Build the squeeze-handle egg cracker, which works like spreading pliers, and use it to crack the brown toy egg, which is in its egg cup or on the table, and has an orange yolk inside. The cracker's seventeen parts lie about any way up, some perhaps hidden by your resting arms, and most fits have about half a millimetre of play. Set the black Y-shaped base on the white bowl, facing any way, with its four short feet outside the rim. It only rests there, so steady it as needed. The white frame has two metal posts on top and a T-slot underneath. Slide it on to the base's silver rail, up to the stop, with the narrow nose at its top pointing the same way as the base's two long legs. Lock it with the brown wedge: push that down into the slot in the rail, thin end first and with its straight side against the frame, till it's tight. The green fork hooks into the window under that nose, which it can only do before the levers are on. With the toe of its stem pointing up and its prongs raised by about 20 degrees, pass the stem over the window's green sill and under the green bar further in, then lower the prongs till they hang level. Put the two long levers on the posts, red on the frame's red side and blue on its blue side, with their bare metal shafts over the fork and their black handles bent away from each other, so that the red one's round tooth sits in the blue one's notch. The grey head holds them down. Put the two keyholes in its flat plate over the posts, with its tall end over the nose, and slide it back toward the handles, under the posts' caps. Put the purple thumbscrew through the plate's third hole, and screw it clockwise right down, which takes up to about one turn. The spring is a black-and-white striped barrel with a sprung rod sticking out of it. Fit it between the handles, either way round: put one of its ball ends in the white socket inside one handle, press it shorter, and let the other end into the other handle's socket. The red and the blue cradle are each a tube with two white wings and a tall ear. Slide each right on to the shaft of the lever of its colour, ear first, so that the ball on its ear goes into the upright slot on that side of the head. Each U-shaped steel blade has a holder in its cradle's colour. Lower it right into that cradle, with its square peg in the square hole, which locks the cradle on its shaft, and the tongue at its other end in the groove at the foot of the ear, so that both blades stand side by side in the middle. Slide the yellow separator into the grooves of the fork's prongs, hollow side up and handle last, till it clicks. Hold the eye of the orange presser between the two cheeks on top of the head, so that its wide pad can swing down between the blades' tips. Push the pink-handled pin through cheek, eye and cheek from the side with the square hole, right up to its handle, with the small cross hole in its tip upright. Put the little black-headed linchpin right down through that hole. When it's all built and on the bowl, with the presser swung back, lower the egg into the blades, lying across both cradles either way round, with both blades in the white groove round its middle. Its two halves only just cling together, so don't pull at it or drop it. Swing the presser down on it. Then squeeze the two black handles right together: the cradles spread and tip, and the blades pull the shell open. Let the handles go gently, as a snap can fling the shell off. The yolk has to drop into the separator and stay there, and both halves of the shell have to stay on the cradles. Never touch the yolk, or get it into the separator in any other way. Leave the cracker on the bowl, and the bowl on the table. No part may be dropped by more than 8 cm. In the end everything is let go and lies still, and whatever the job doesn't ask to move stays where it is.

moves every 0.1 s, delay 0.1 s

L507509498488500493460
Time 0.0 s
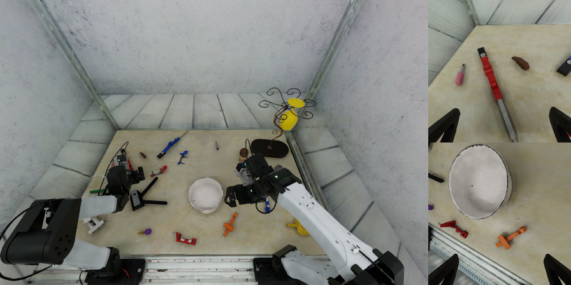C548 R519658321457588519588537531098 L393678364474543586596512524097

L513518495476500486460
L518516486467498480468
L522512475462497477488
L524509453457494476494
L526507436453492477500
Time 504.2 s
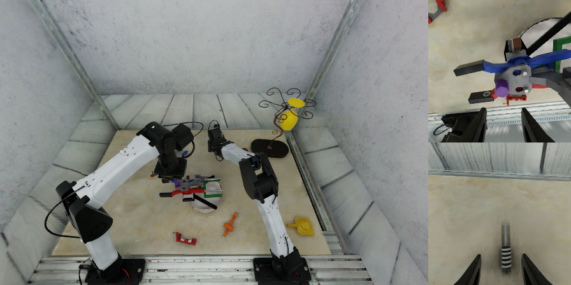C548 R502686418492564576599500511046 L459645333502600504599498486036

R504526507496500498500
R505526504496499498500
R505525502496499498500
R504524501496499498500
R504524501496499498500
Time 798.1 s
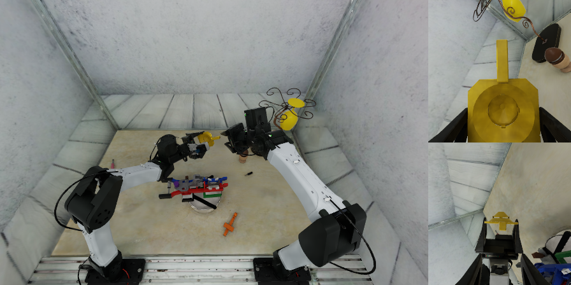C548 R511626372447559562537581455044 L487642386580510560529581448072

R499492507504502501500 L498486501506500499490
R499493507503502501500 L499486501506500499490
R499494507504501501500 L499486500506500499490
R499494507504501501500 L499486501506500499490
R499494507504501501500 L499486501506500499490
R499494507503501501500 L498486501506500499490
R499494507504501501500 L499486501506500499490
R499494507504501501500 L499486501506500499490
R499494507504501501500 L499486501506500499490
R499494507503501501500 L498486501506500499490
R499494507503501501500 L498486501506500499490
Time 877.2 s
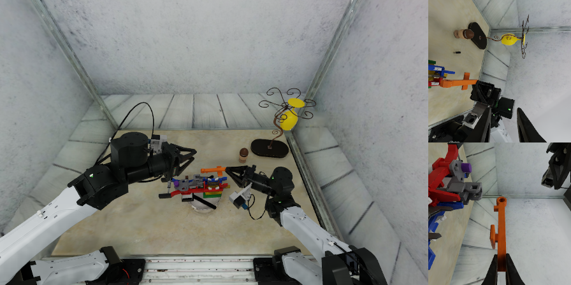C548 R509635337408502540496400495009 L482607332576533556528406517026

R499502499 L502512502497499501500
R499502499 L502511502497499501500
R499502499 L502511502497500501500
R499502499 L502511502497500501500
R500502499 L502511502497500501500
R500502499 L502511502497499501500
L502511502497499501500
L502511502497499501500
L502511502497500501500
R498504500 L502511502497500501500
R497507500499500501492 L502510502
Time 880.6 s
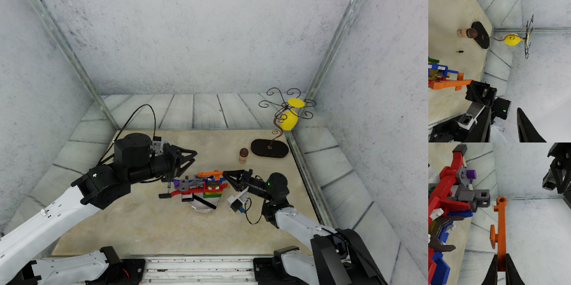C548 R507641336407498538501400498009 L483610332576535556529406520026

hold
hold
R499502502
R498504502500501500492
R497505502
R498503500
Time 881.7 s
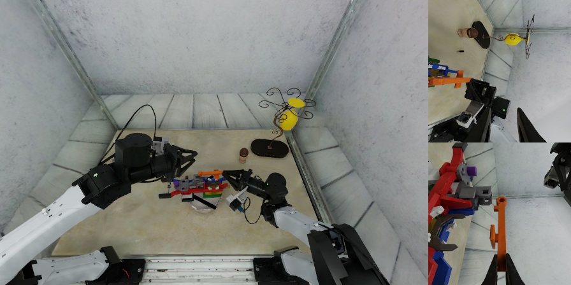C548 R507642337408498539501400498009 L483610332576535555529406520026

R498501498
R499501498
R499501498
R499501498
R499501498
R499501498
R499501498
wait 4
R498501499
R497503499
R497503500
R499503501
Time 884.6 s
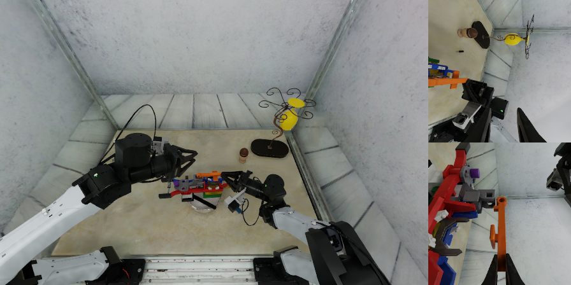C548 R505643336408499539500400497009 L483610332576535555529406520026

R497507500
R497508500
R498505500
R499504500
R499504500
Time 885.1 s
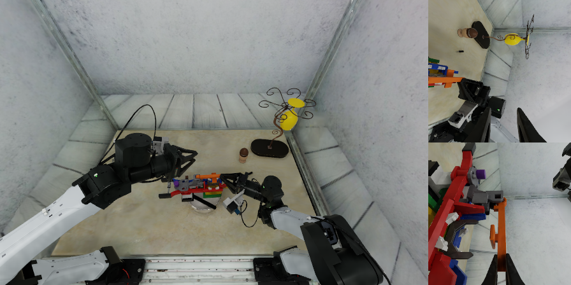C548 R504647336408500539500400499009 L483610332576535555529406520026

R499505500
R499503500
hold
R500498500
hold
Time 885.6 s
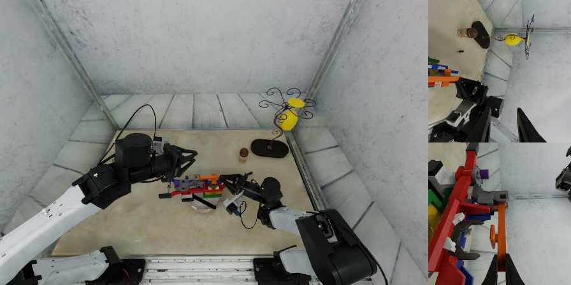C548 R504649336408499539500400498009 L483610332576535555529406520026

hold
hold
hold
hold
L486512520504496508518
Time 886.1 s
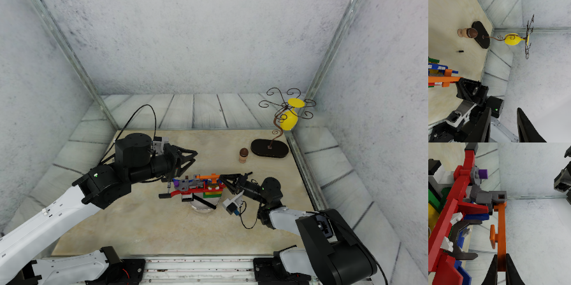C548 R504648336408499539500400497009 L483610332576535555529406520026

L472523541507492515518
L458534555509490522509
L453539556510492526500
L449539551509494528500
L446537547508495529500
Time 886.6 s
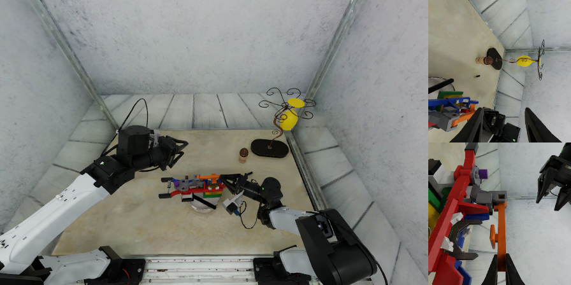C548 R504648336408499539500400497009 L470620350561544566543412519043

L442538542506496529500
L439539538505496530500
L435539533502497530500
L433540529500497530500
L430540524498498529500
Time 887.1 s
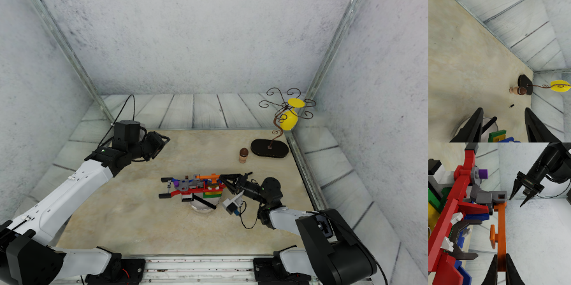C548 R504648336408499539500400497009 L445634368539556574567428519043

L429540519497499529500
L428540513495500528500
L428541509493501527500
L427542503491502526500
L426542499489502525500
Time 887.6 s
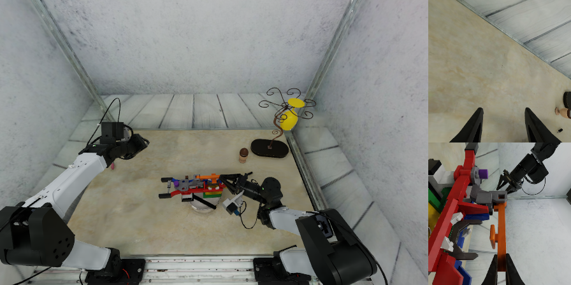C548 R504648336408499539500400497009 L415648377516567573584452526043

L427542492487503524500
L428542488486504523500
L429541481485505521500
L430542477484505520500
L435542474482506518500
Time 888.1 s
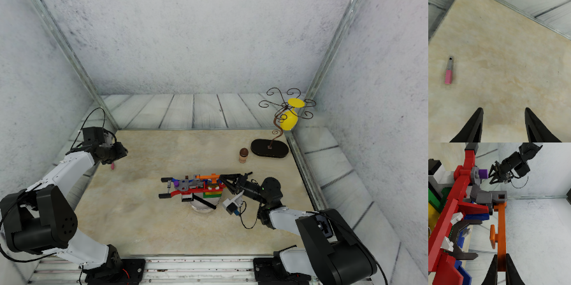C548 R504648336408499539500400497009 L384662375497577564592478532043

L440542473481507516500
L456541481485507512500
L469537491490506508500
L485523498494505505500
L494512501497504504500
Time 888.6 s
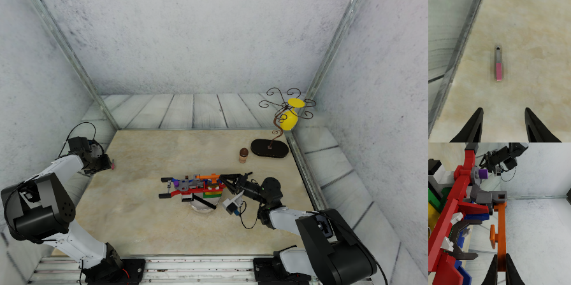C548 R504648336408499539500400497009 L363677369487585551595496531043

L499504500498503503500
L499501499499502502500
L499502498
L500503498
L500503497
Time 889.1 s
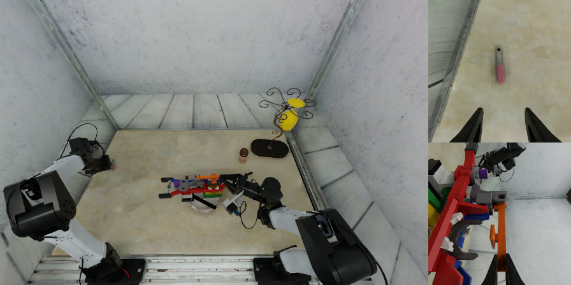C548 R504648336408499539500400497009 L362678370487585551596497528043

L500503497
L500503497
L500503497
L500503497
L500503497
L500503497
L500503497
L500503497
L500503497
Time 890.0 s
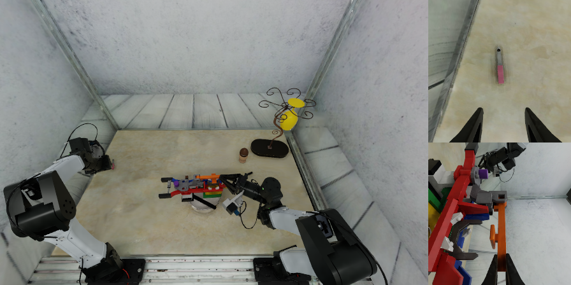C548 R504648336408499539500400497009 L362678370487585551596498528043

L500503497
L500503497
L501503498
L501502498
L501502499
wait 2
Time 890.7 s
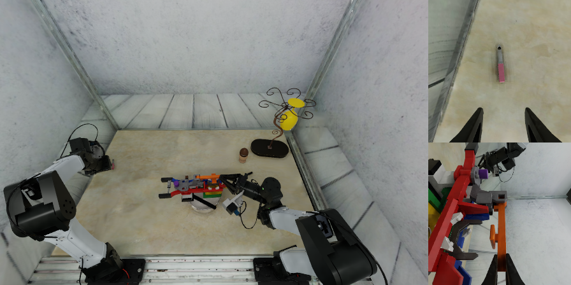C548 R504648336408499539500400497009 L362678369487586550596499528043

L498513507496498499500
L496522513493497497500
L495524517492496497500
L495517517495496498500
L496508514498497499500
L498504514
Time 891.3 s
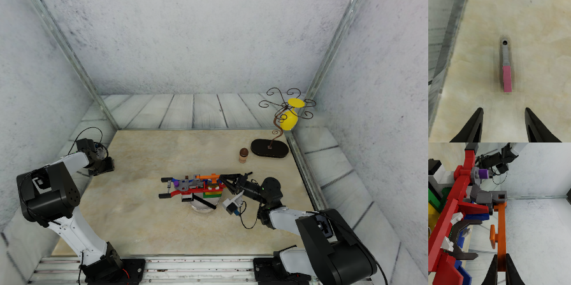C548 R504648336408499539500400497009 L360689371488591540595499531043

L499504514500498499500
L500503513
L500501513
L500500511
L500500512
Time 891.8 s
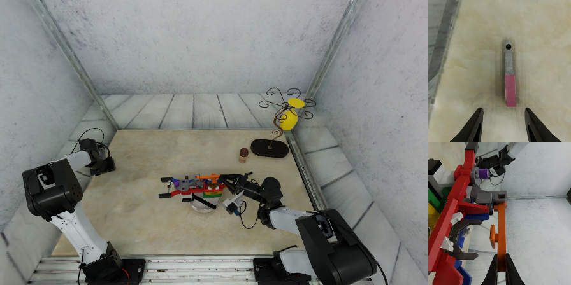C548 R504648336408499539500400497009 L359693373489592538595499532043

L500501513
L499500514503499501500
L500496513504499501500
L500493513504499501500
L500493512504499501500
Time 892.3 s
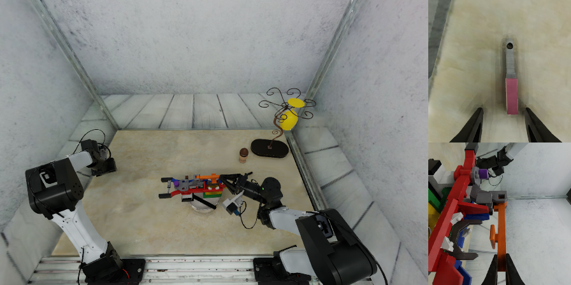C548 R504648336408499539500400497009 L358695374489592537595499532043

L500494511503499501500
L500494511503500501500
L501494511503500501500
L501493511503500501500
L501493511503500501500
L501493511503500501500
L501493511503500501500
L501493511503500501500
L501494510503499500500
L500497506
L499499503
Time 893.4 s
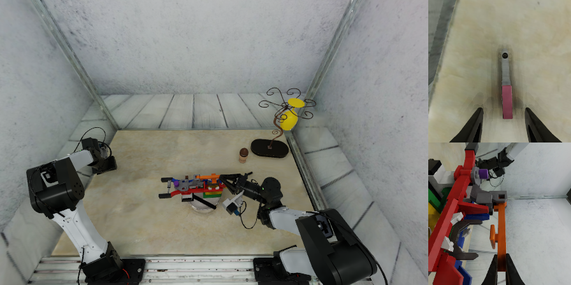C548 R504648336408499539500400497009 L359694376488591539595499532043

hold
hold
hold
hold
L499499501501500500460
L500500501501500500460
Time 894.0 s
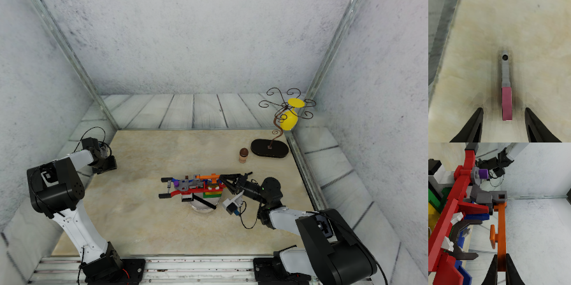C548 R504648336408499539500400497009 L359694377488591539595499533032

L500500500501500500479
L500500500500500500492
L500501499500500500492
L500501499500500500492
L500486499
L500472498
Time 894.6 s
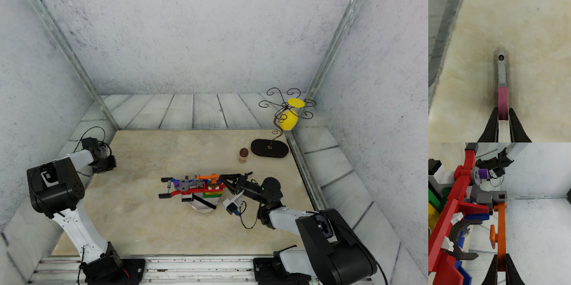C548 R504648336408499539500400497009 L359694377488591539594499533009

L503453504502501505492
L506439509504502509492
L518425517508504516492
L528415524511505520492
L541416523512505519492
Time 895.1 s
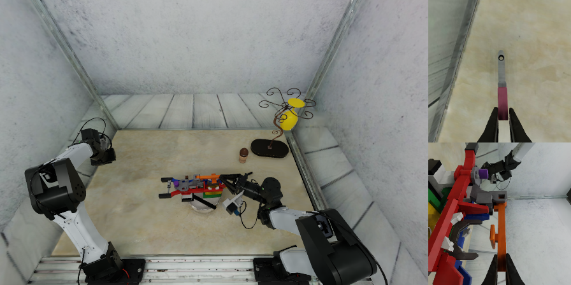C548 R504648336408499539500400497009 L362680382481588543595506529009

L548421520512503516492
L553430512512501512492
L556435506511500509492
L560439498511500505492
L563440494511500503492
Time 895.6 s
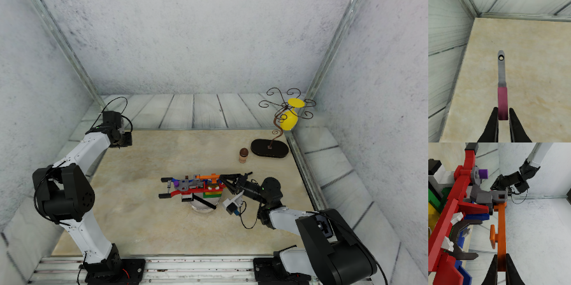C548 R504648336408499539500400497009 L387656393473577558596518521009

L564443487511500500492
L565446483511500499492
L565450477510499497491
L565454473509499496491
L564457466508500494492
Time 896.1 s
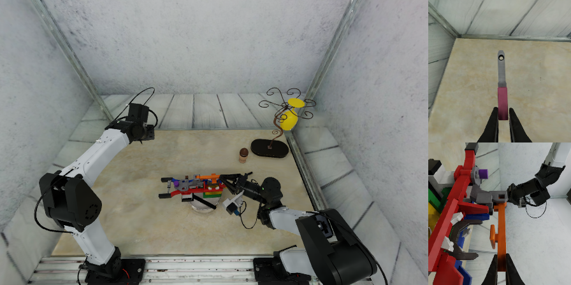C548 R504648336408499539500400497009 L418641391479571567598515515009

L562460461508500493492
L559463455506500492491
L557465452506500491492
L554470447504500490492
L551475443502500490492
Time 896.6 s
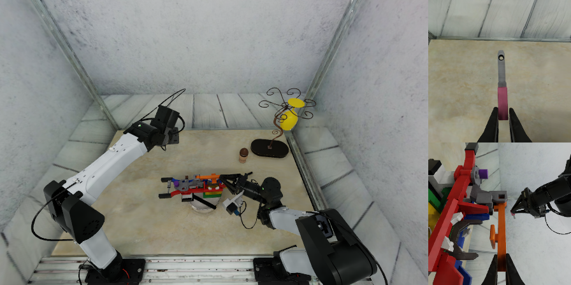C548 R504648336408499539500400497009 L450632377492568572600505507009

L546479438500500491492
L542482435499500491492
L536488430497499492492
L531491428496499492492
L524498426494498494492
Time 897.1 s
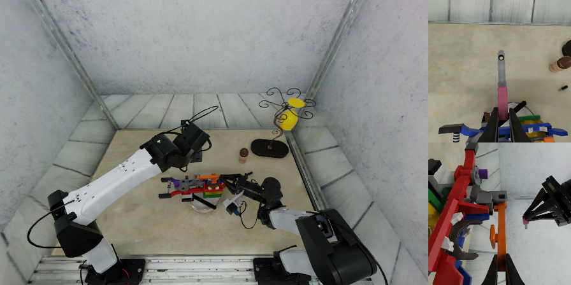C548 R504648336408499539500400497009 L476630352506572570600494498009

L518503424492497495492
L508511424490496499492
L500518424489495502492
L489527429487492507492
L480536433485491512492
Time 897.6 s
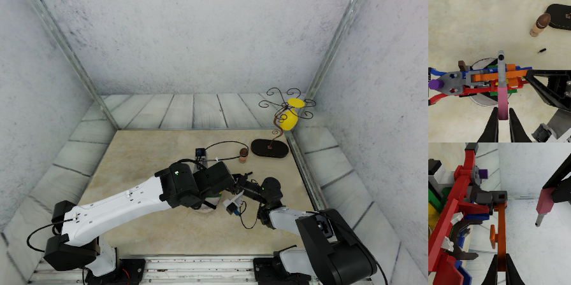C548 R504648336408499539500400497009 L490635321512579560599489495009

L474537457487490514492
L472535477489491514492
L476524491493493511492
L479513497496496508492
L483507499498497506492
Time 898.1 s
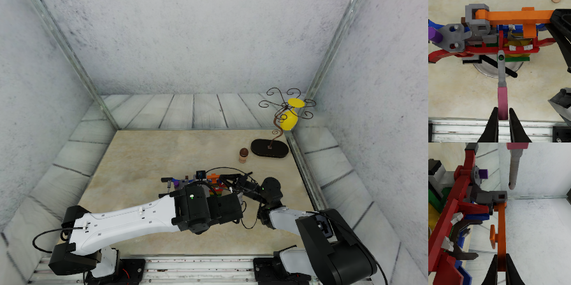C548 R504648336408499539500400497009 L488644306502586551600497503009

L484506499498498506492
L484505499498498506492
L484505499498499506492
L484505499498499506492
L484505500498499506492
L484504500498499506492
L485504500498499506492
L485504499499499506492
L485504499499499506492
L485504499499499506492
L485504499499499506492
L485504499499500506492
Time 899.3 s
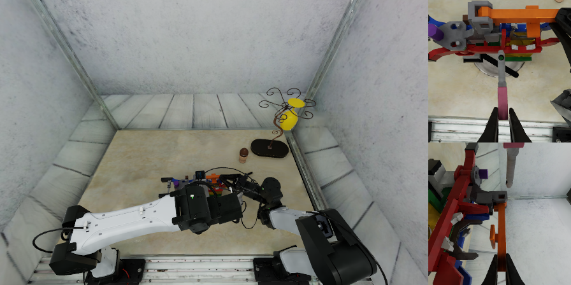C548 R504648336408499539500400497009 L487645306501586550600497504009

L486503499499500506492
L488502500499500505492
L489501500499500504492
L489501500499500504492
L489501500499500504492
L489501500499500504492
L489501500499500504492
L489501500499500504492
